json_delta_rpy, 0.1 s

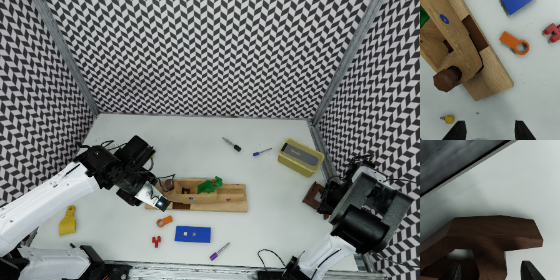R 259 -467 36, 13 15 -98, -88 48 -4, 54. L 208 151 176, 21 -16 -97, -82 52 -26, 45. Camera -110 -51 817, 65 2 -76, 4 -100 1

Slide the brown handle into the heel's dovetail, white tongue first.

{"right": {"position": {"x": -0.2, "y": 0.4, "z": -1.4}, "rotation": {"roll": 0.1, "pitch": 0.1, "yaw": 0.2}, "grip": 0.59}}
